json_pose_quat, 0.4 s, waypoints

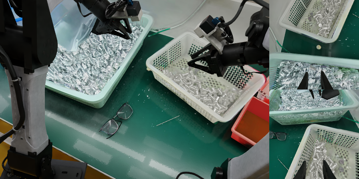R 337 -154 156, 31 76 -57, 91 -40 -5, 27. L 430 52 159, 2 -63 -77, -95 23 -21, 20. Camera -105 -29 611, 57 6 -82, 10 -99 0
{"right": {"position": [0.337, -0.154, 0.156], "rotation": [0.271, -0.748, -0.474, -0.379], "gripper": 0.027}, "left": {"position": [0.430, 0.052, 0.159], "rotation": [0.189, 0.554, -0.762, 0.278], "gripper": 0.020}}

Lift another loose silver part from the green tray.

{"left": {"position": [0.431, 0.061, 0.148], "rotation": [0.172, 0.687, -0.661, 0.249]}}
